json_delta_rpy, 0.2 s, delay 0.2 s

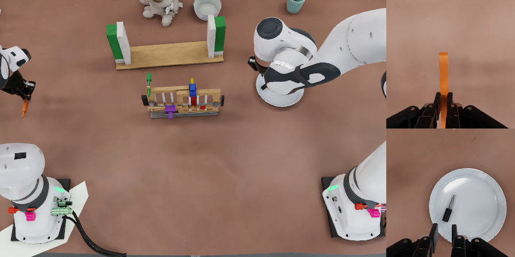R 419 -265 117, 22 -18 -96, -50 -87 5, 24. L 361 620 82, 0 0 -100, -3 -100 0, 12. Camera -298 -1 1232, 41 1 -91, -1 -100 -1

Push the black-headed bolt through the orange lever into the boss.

{"right": {"position": {"x": -1.5, "y": 1.8, "z": -16.2}, "rotation": {"roll": -1.9, "pitch": -3.7, "yaw": -6.5}}, "left": {"position": {"x": 4.4, "y": -25.4, "z": 8.9}, "rotation": {"roll": 0.0, "pitch": 0.0, "yaw": -2.4}, "grip": 0.00}}
